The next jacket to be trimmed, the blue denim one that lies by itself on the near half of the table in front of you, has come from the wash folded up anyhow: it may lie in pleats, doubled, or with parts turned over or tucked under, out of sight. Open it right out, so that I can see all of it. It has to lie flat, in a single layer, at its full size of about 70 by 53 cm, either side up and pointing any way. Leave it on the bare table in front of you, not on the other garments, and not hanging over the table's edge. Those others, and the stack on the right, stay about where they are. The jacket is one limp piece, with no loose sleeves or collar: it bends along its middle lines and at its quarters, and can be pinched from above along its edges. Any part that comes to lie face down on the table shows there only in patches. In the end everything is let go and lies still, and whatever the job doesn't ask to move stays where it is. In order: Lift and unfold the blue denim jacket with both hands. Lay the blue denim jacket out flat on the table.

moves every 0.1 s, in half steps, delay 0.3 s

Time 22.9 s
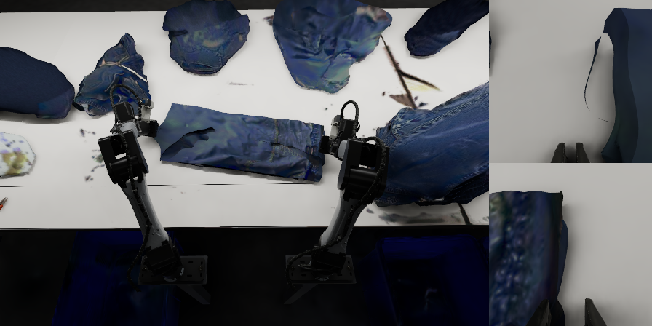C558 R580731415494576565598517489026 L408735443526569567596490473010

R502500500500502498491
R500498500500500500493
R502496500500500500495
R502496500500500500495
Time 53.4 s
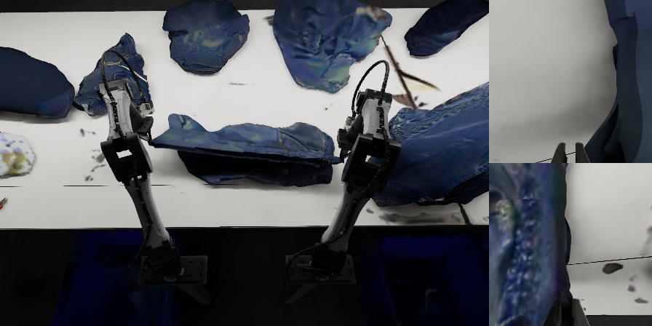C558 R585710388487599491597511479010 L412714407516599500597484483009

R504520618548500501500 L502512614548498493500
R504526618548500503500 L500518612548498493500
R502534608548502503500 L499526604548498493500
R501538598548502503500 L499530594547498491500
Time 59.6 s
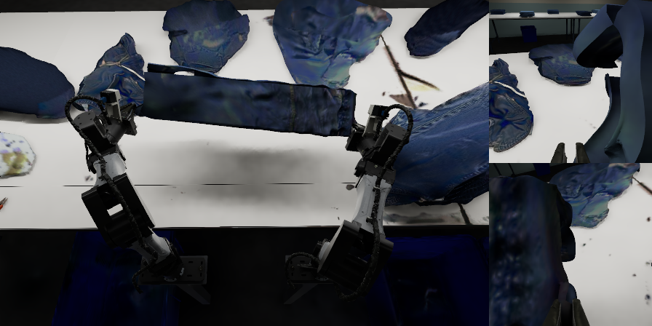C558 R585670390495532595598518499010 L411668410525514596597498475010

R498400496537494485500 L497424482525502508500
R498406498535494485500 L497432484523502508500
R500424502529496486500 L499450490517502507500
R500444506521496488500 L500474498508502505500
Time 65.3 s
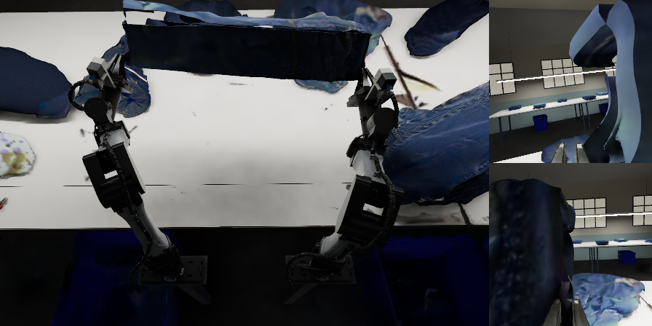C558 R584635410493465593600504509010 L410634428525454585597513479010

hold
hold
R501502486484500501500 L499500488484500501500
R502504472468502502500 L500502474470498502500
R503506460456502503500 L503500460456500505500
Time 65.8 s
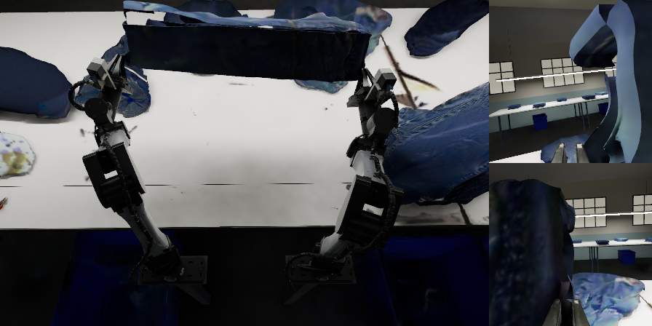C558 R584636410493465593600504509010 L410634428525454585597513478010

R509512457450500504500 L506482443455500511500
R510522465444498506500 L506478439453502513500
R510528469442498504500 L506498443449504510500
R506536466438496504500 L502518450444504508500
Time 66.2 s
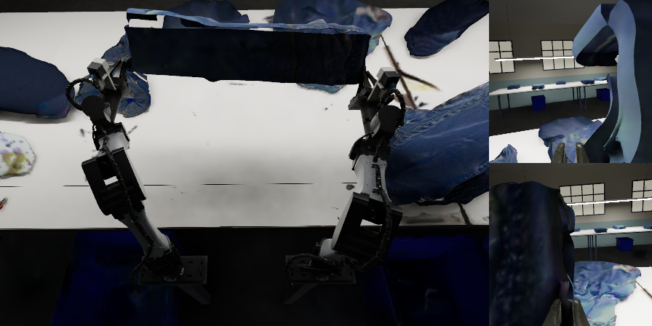C558 R583634405495476597600506507010 L410638427523468592597507478010

R503538462438496504500 L503520452444504508500
R505538458438496504500 L504510446446504508500
R505534454440496504500 L504500440449504510500
R502532450442496506500 L503496434451504510500
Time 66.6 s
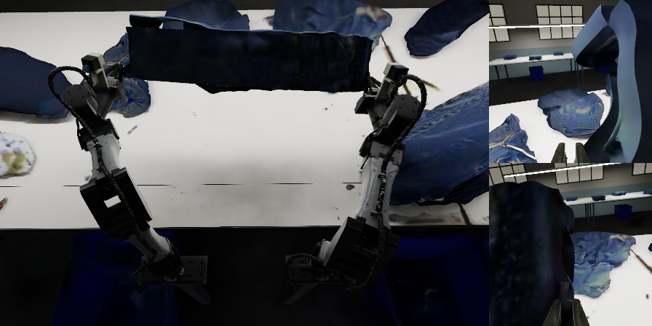C558 R584633399496498600599510505010 L411637420524489596597505477010

R502532450444496506500 L501496432453504509500
R503538454442494506500 L501502428453502509500
R503542454440494506500 L501504428452502507500
R501540452442492506500 L501512434452502507500
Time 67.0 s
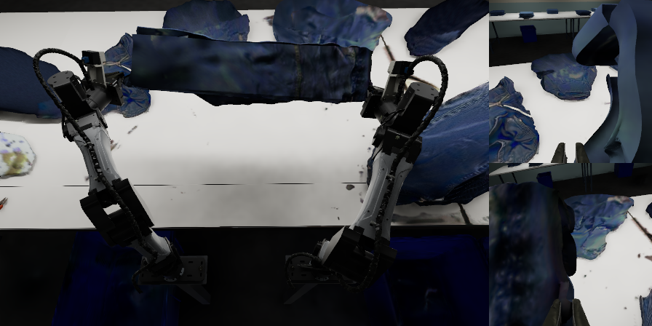C558 R585634392496526597599513500010 L412640414525518595597500474010

R500538448442494506500 L500518440450504508500
R499564462456494505500 L499548456464504505500
R499588480468494504500 L498568472478504506500
R498608494480494503500 L497584486490504505500
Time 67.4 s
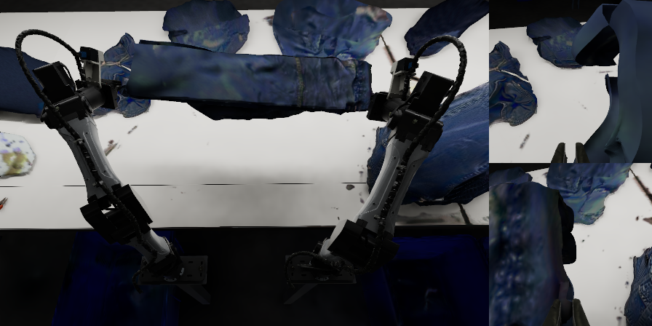C558 R586637384495553584599516496010 L412641403524545586597495475010

R498570504492492501500 L496540498504504506500
R497548514504490498500 L495512508517506509500
R498532522512490495500 L495494516527506512500
R498544524512490495500 L495502520529506512500
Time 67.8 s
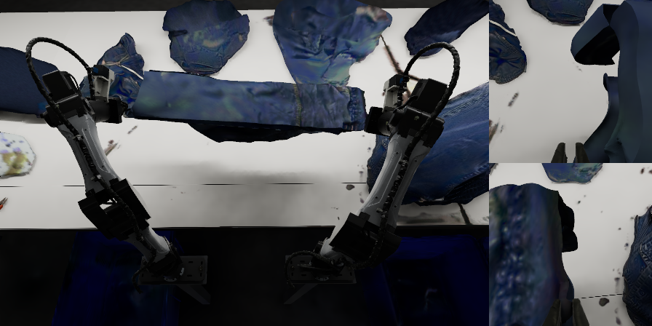C558 R586653379494571570598518490010 L412660397525565571597487478010

R498532526512490497500 L498488522529506510500
R498460530514490497500 L498414528533508510500
R496392530518490497500 L498342532537508511500
R496390530520490497500 L498342532537508509500
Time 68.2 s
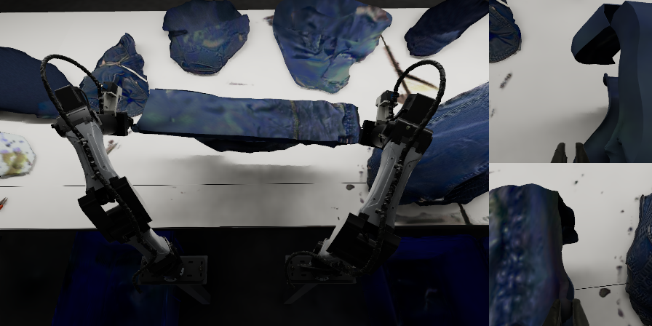C558 R586664377493575566598518489010 L412673394525570566597485479010

R496428526516490497500 L500382528533508508500
R497484518506492502500 L499446520522506502500
R499500518502494502500 L501470518518506501500
R499496520504494502500 L500464522520508501500
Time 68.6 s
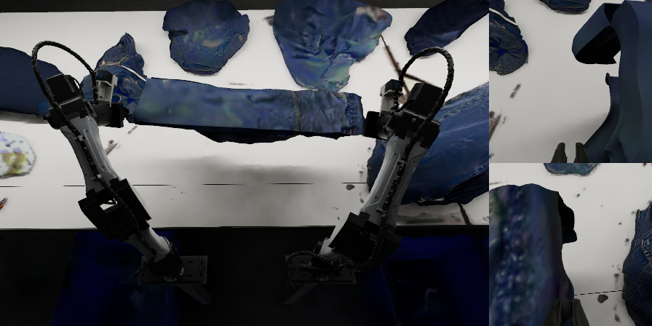C558 R586653379494571570598516492010 L412660396522567571597491478010

R499494520506492502500 L500462522522508500500
R499492520506492502500 L500462522522508502500
R497488520508492501500 L500460522522508502500
R497486518508494501500 L500460522522506502500
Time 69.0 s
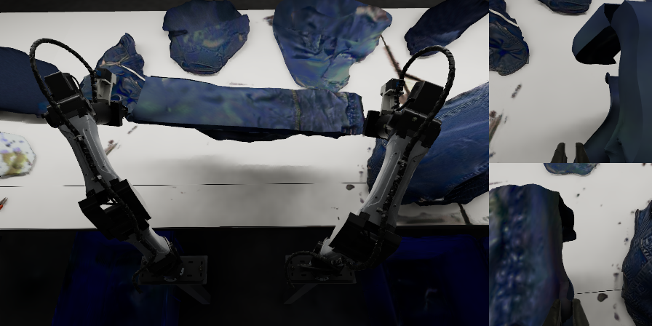C558 R586653379494572569598517491010 L412659396522568570597490478010

R497486518508494499500 L500460522522508502500
R497486518508494499500 L500460522522506502500
R499516514508494499500 L499490518522506502500
R499544510508494499500 L499520512522508502500
R499552508508494499500 L499524512522506502500
R500550522512492499500 L498514524528508506500
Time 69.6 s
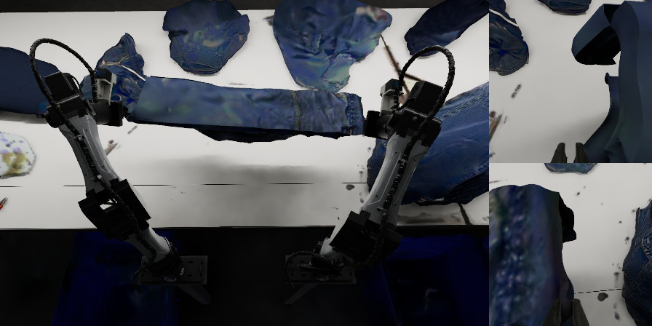C558 R586654379494573569598517491010 L412660396523568570597490478010

R499540540518492497500 L499498542535508510500
R497532566520492497500 L497486570537508511500
R496520590520492497500 L495476597537508511500
R497506598520492495500 L495466605537508509500
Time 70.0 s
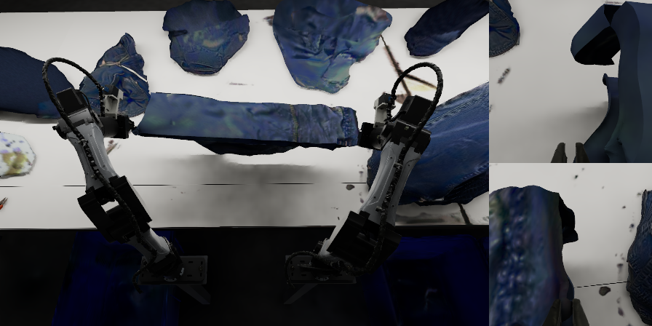C558 R586667377493576565598518490010 L412675394525571565597485479010

R497512604518494497500 L498476612532506506500
R497516604514496499500 L498472614532506506500
R496516607514496499500 L496464619533506508500
R496516609516496499500 L496464619535508508500
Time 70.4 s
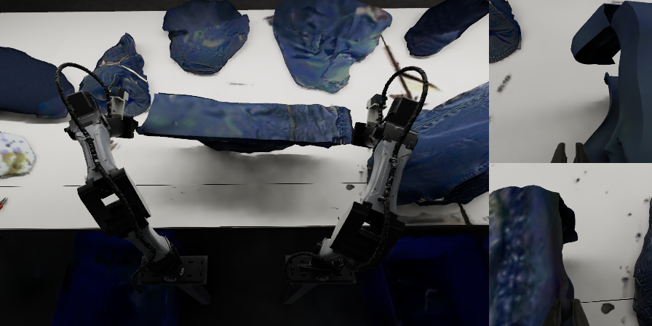C558 R586674386493574566598517492010 L411683402524570567597487479010

R496508607518494497500 L496468615532506506500
R497502596518496497500 L497472602530506506500
R498498578516496497500 L498468586528508506500
R499500566512496499500 L499464574528508506500
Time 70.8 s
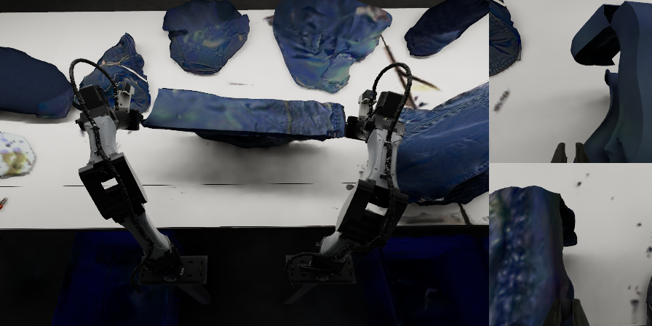C558 R585682399492575566598518492010 L411689415524570568597488479010

R498500556510496499500 L499460566528508506500
R498500552510496499500 L500460562527508506500
R497502546508498499500 L500458558527508506500
R495500540508496499500 L502454556527508506500
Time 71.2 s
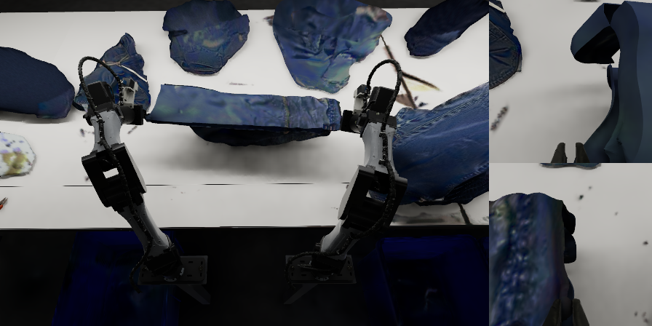C558 R585685407492573568598517493010 L410693423524569568597488479010

R493496539508494499500 L504448554528508506500
R493494537508494499500 L504442554530510506500
R495494536508494499500 L504442554530510504500
R493496537508494499500 L504444554530510504500
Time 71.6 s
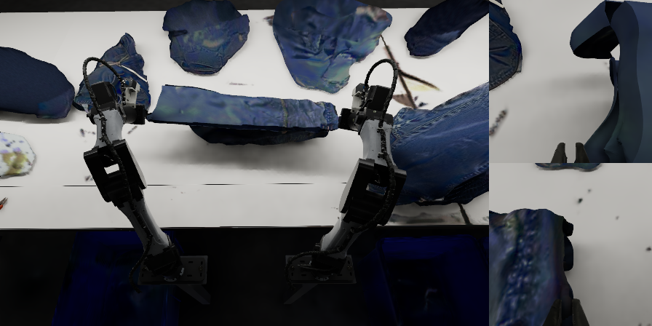C558 R585688412493573568598517492010 L410698427523570567597488480010

R494494532508494499500 L506442550530510504500
R494492527508494497500 L505438546530510504500
R494488523508494497500 L505434542530510504500
R494488523508494499500 L505434540530510504500
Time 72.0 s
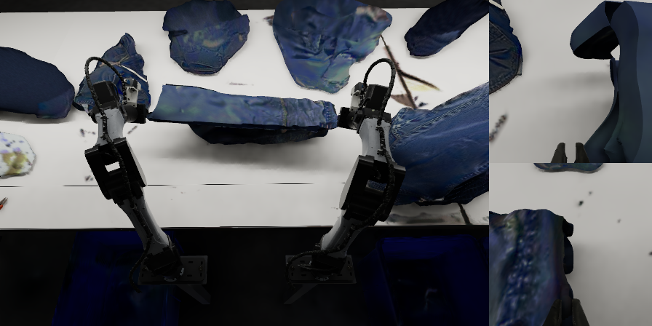C558 R585690414493573568598517492010 L410699429523570568597488480010

R493488521506494500500 L505434540530510504500
R493488521506494500500 L505434540530510504500
R495488518506496500500 L507440538528510504500
R497492512506496500500 L506452530522508502500
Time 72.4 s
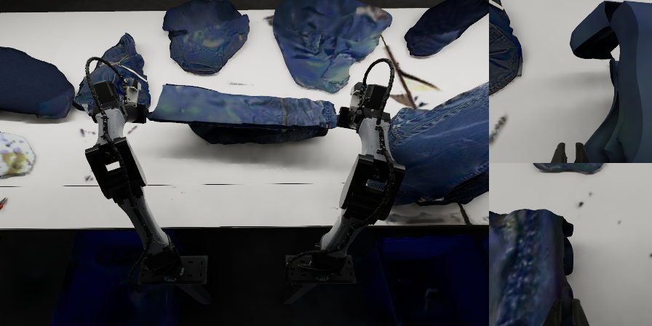C558 R585690415493572569598517492010 L410699429523570568597488480010

R496496506 L507468520516506503500
R496500502 L505480512510506501500
R496502498 L504490504506504502500
R494504498 L502496500
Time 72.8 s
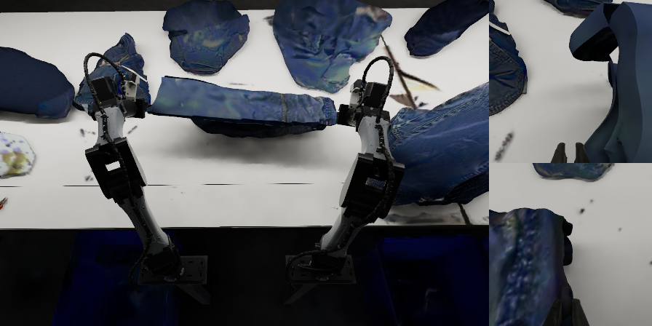C558 R585688417493571570598517493010 L410693434523564574597492477010

R494504496
R494504496 L502502496
R494504496 L502502496
R496504496 L502502496
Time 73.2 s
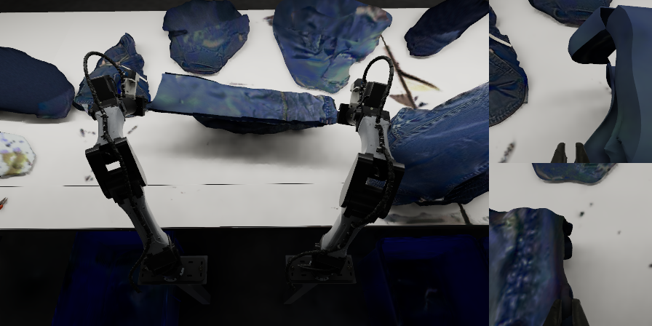C558 R585688418493570571598516493010 L410691435524561576597493475010

R496504496 L502502496
R496504496 L502502496
R496504496 L502502496
R498504496 L502502496
R498504496 L502502496
R498504496 L502502496
R498504496 L502502496
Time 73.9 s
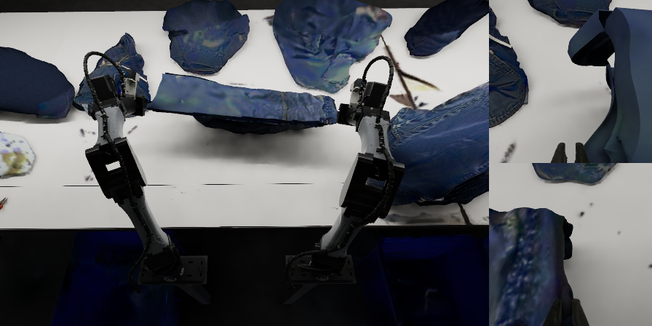C558 R585688418493570571599516494010 L410691435524561576597494475010

R498504496 L502502496
R498504498 L502502496
R498504498 L502502496
R497518518512500499504 L499516516500500498504
R497532538528500498500 L499530536
R498546554540500497500 L496548554504500498500
R499550564548500497500 L497564570506500498500
R499550568550502496500 L499572568508500499500
R499542564550502494500 L496562562510498499500
R500510556546502495500 L494536551512498501500
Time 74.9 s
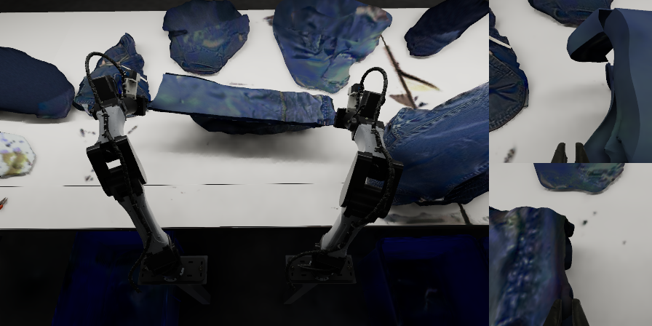C558 R584694421492561579599516497010 L410695439524561576596493474009

R501496548542502495500 L495528542510498501500
R501494540538502495500 L495530536508498501500
R500496534534502496500 L494536532
R502494528530502494500 L494538530
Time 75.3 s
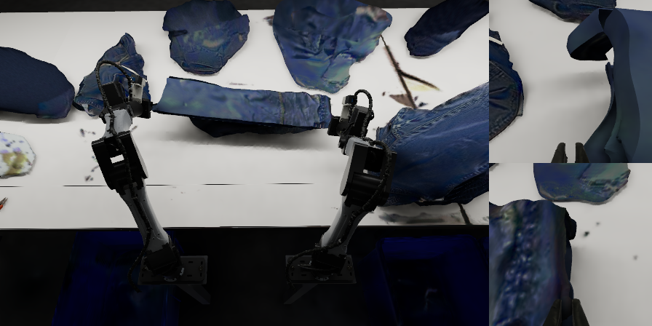C558 R584706427492548587599516500010 L410704445525559577596493474009

R502490522524502496500 L496532524
R501490518522502496500 L496528522
R501494516520502497500 L495526518
R501500514520502497500 L495530518
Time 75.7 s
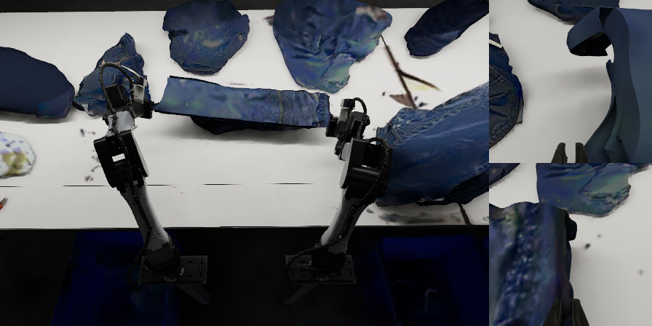C558 R584709431492538592599515502010 L410708448525557578596494474009

R501502514518504497500 L495532518
R501502510516504497500 L495534516500498500500
R501498508512504497500 L497528514
R500494506510504497500 L497524512
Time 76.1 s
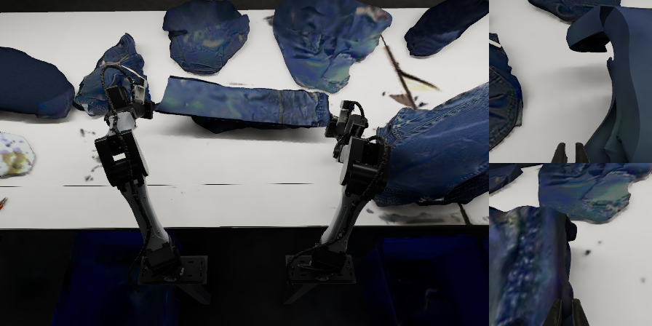C558 R584710432492533594599515503010 L409709449525556579596494474009

R500492506508504497500 L497520512
R500492506508504497500 L497520510
R500492506508504497500 L497522510
R500492506508504497500 L497520510
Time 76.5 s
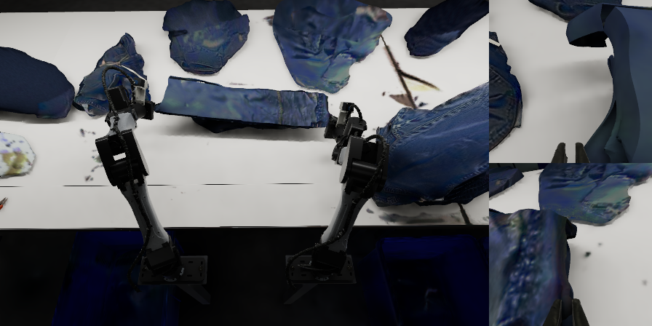C558 R584711432492530595599514503010 L409711450525556579596494474009

R502492506506504498500 L497518510
R502494504 L498510506
R504494502
R504496502
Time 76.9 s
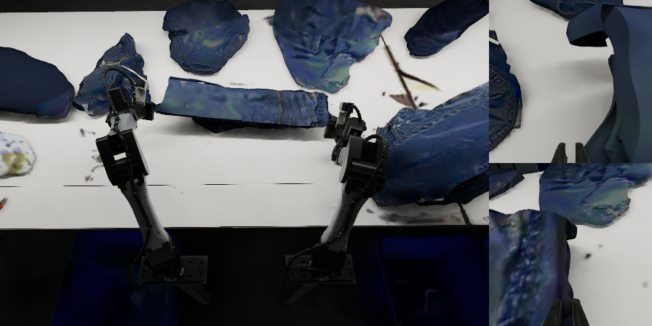C558 R584711433493528596599514504010 L409713450525556579596494474009

R504496502
R504496502
R504496502
R504496502
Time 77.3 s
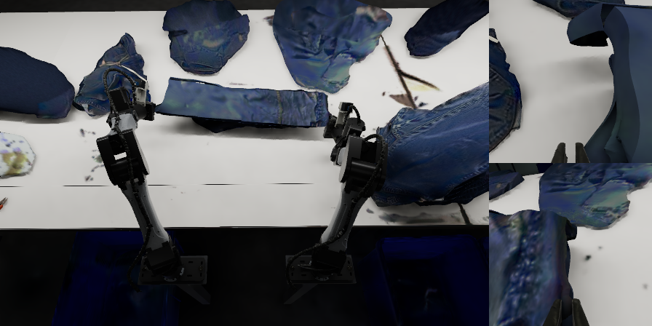C558 R584711433493527596599513503010 L409713451525556579596494474009

R502496502
R502514502488500503500 L500518498488500501500
R504532500476500504500 L500538498474500502500
R503544492462500505500 L499552488462500505500
R503552482454500503500 L498566472452498505500
R501550458448498504500 L496568440446496504500
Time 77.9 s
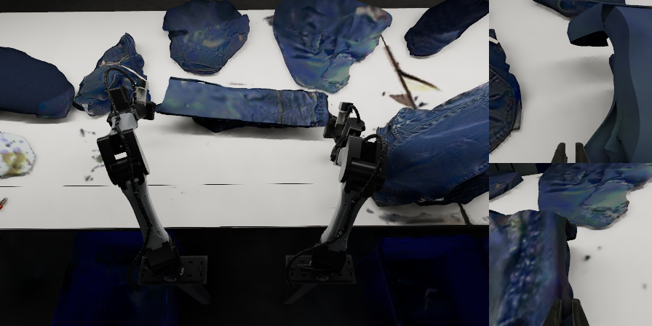C558 R584711433494528596599513502010 L409713452525557579596494474009

R500538440446498504500 L494562420442496504500
R502510420448498502500 L497546400442498502500
R505486407450498504500 L500528392446500502500
R507474395452498503500 L504514383448500500500
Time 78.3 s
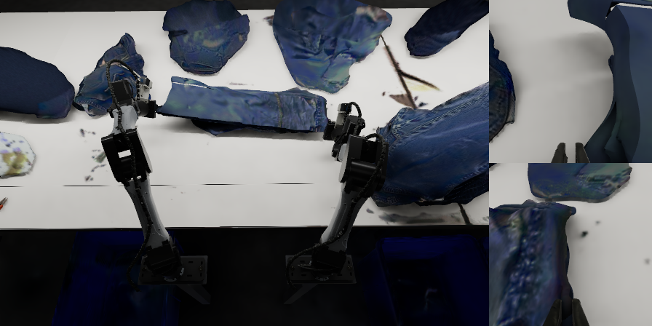C558 R584719431494545589599516499010 L410718451523570568597492475009

R506480387450498506500 L505496375448500500500
R501494404456496505500 L502480392460500501500
R499496400454496505500 L498466388462500503500
R496492394452496505500 L498464382460500503500
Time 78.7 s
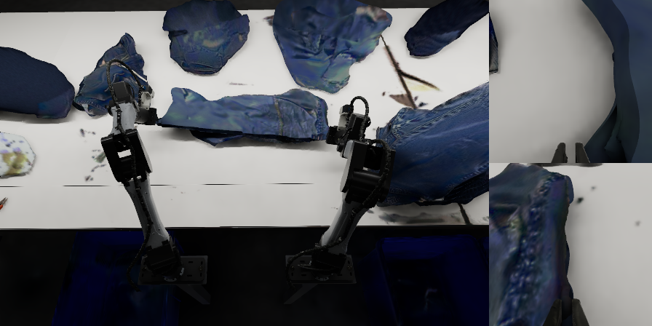C558 R585717421494562579599516495010 L410724439521584550597488478009

R495484406458496505500 L498472392464500501500
R497480398456496505500 L500474384462500501500
R496482390452496505500 L501474378460500501500
R497484398456496505500 L500476388466500500500
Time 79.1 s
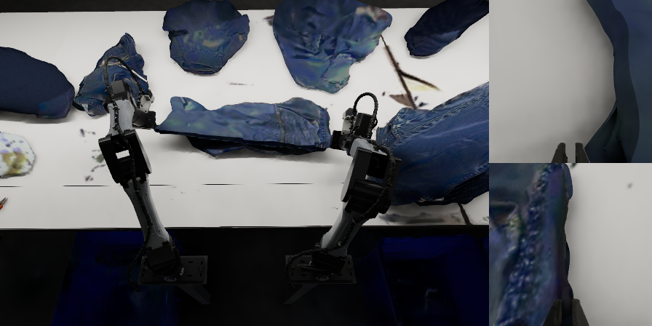C558 R586715410493574567598517492010 L411720428519591536597487480009

R496480388452498507500 L502472382462500501500
R496480384448498508500 L501472380462500499500
R495482396454498505500 L502476392466500498500
R493482396454498505500 L502474394466500498500
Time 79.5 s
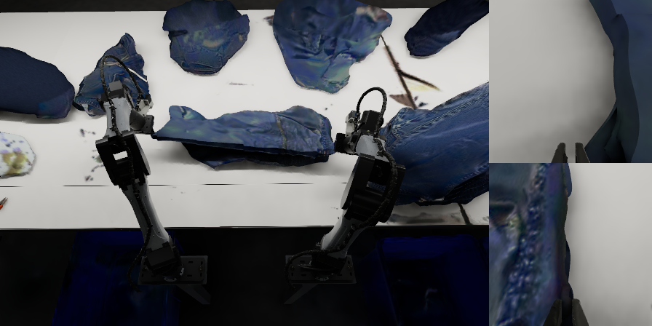C558 R586712401492583555598517490010 L411718417518595524597486483009

R493482398454498505500 L503474400468502500500
R493480402456498505500 L503476404468502500500
R494484416464498505500 L504478419476502500500
R492486422466498504500 L503480424476502500500
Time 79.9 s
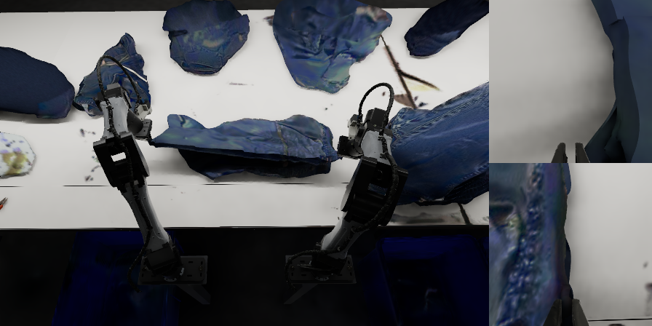C558 R586710392490591541598516487010 L411715407517598512598485485009

R491484426466498504500 L503480428478502498500
R491484430466498504500 L503478430478500498500
R491486432466498506500 L503478432480500499500
R492490440470498506500 L504478438482500499500
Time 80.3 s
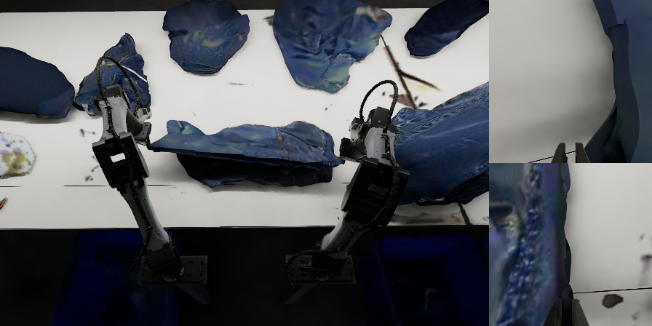C558 R587709386490594531598516485010 L411714401516599505598484486009

R490494443469498508500 L504478440484500499500
R490496443467498508500 L504480440484500499500
R488494441465498509500 L505482435482500499500
R488494443467498508500 L504482440484500499500
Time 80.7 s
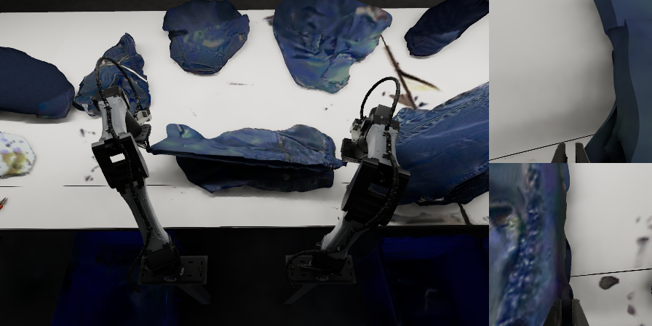C558 R587707382490597523598514484010 L411714397517599499598483486009

R486494445472496508500 L504482446486500499500
R486494449476496508500 L503482452488500499500
R487494453478496508500 L503484454488500499500
R487494455480498507500 L503484456488500497500
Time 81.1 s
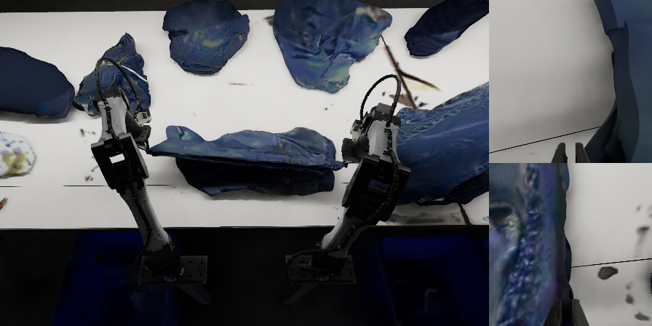C558 R587707381489598517598514483010 L412713395516599497598484487009

R487494457480498507500 L503484456488500497500
R487496459482498507500 L503484464490500499500
R489498465484498505500 L504490472492502499500
R490500471486500505500 L505496484
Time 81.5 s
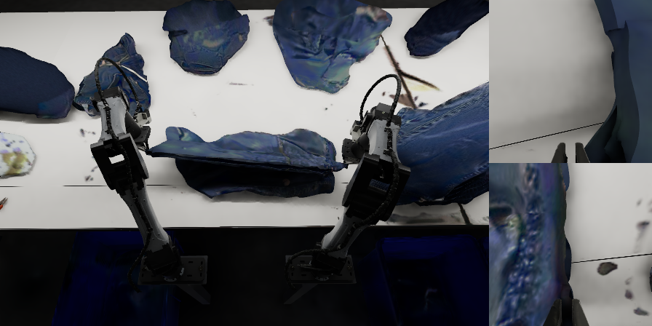C558 R587707380489598514598513483010 L411713393516599496598484487009

R490500477490500505500 L506502494
R491500485492500505500 L506502500
R491500491 L506502502
R492500495 L506502504
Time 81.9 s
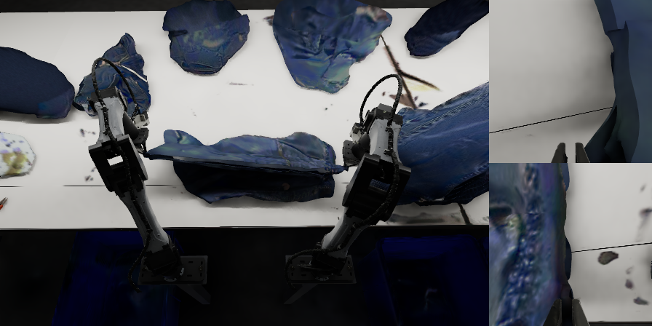C558 R586706376488599509598514483010 L411710389515599492598484488009

R492502499 L506502506
R494502500 L504504504
R494502500 L504502504
R494502500 L504502504
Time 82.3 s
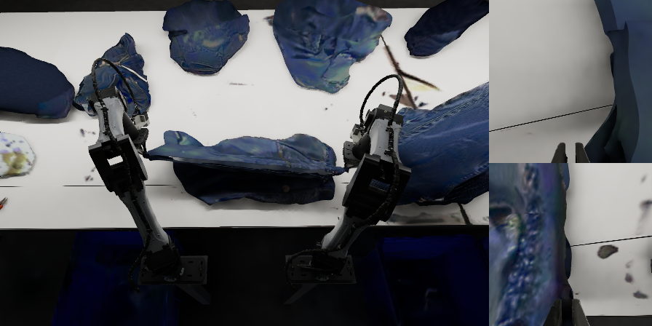C558 R586706375488599507598513482010 L411710389515598492598484488009

R494502500 L504504504
R494502500 L504502504
R494502500 L504502504
R496502500 L504502504
L504502504
L504502504
L504502504
L504502504
L502502502
R496500500500500500521 L502502502
R498502500500500500521 L502502502
R498500500500500500513 L504502500
L508502495
L508502493
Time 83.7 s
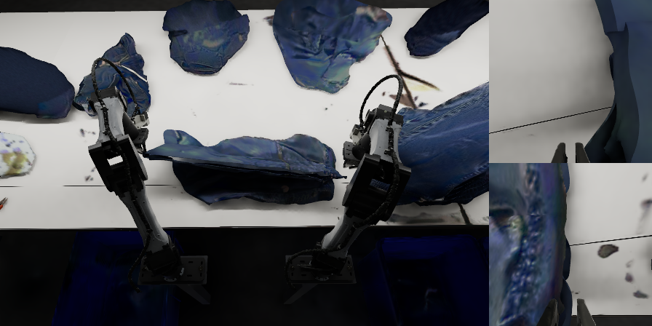C558 R586706375488599506598513483023 L410711390515599493598485487009

L508502493
R502472500 L506502496
R506442500 L506502496
R506418496 L506502496
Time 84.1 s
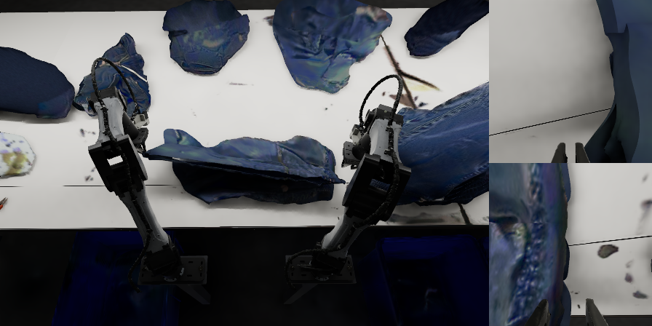C558 R586706375488599506598513483029 L410711390514599493598485486009

R501410486 L506502496
R485436461500490498500 L506502496
R472456448502478496500 L506502496
R459470433507466489500 L506502498
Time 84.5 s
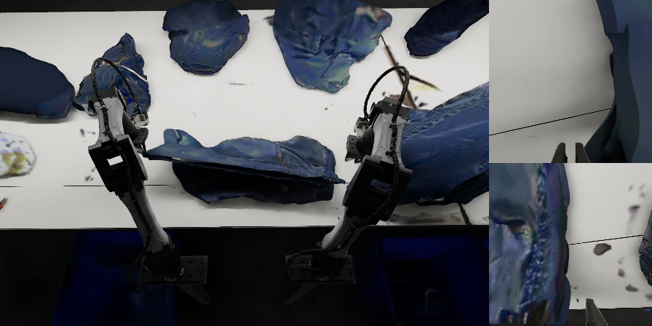C558 R588698377489599509598513483029 L410711390514599493598485486009

R451474425513458485500 L504500498
R447482426517452481500
R445486432521450478500
R465490456517462481500
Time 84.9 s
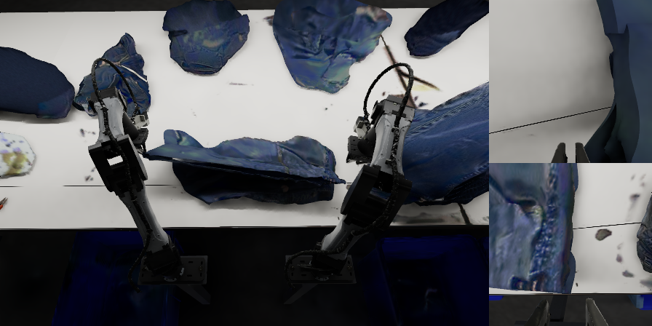C558 R585692371489599509599512489029 L411711389515599492598484487009

R461496463517464481500
R455500465517464481500
R458504469513468483500
R452500473517466483500
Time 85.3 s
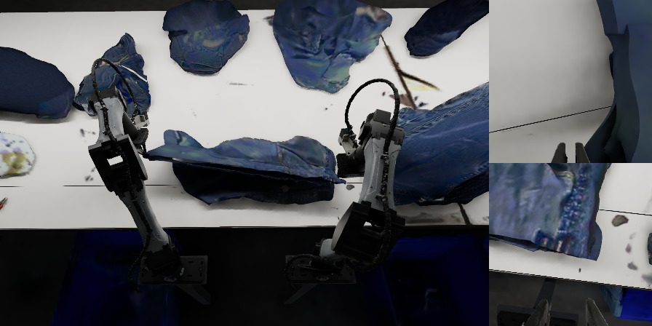C558 R575689357493599516599505514029 L411711389515599492598484488009

R446504480519464481500
R457508485513472483500
R453508489515472483500
R450510498517470481500
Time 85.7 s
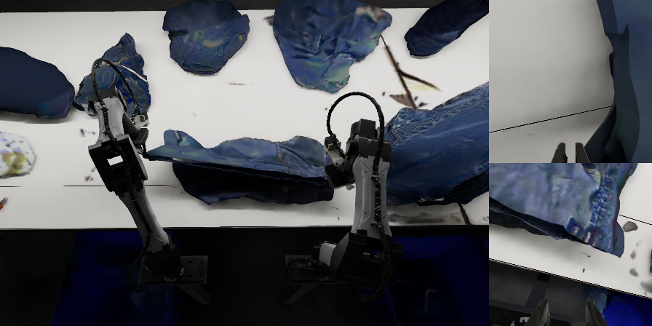C558 R566690351496598521595497532029 L411711389515599492598484488009

R432520499519464479500
R428518505521464480500
R455510513519480485500
R455510519519484487500
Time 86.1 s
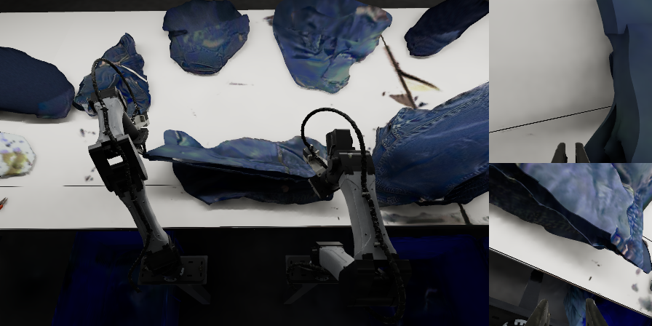C558 R555693348498597525585489552029 L411711389515599492598484488009

R445512522521484486500
R439514518519482487500
R435518521519480487500
R434518525523478486500
